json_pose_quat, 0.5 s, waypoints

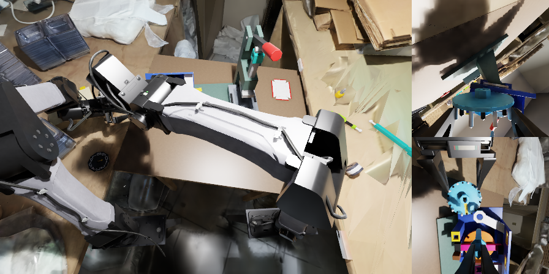R 342 161 194, 68 27 -68, 71 1 71, 8. L 398 243 87, 38 -83 -40, 81 9 58, 65. Camera 32 10 599, 41 -4 -91, -6 -100 1
{"right": {"position": [0.342, 0.161, 0.194], "rotation": [0.180, 0.606, 0.689, 0.354], "gripper": 0.008}, "left": {"position": [0.398, 0.243, 0.087], "rotation": [0.532, 0.663, 0.512, -0.124], "gripper": 0.065}}

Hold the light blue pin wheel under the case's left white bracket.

{"right": {"position": [0.340, 0.159, 0.192], "rotation": [0.178, 0.606, 0.688, 0.356], "gripper": 0.000}, "left": {"position": [0.401, 0.227, 0.099], "rotation": [0.523, 0.672, 0.514, -0.101], "gripper": 0.024}}
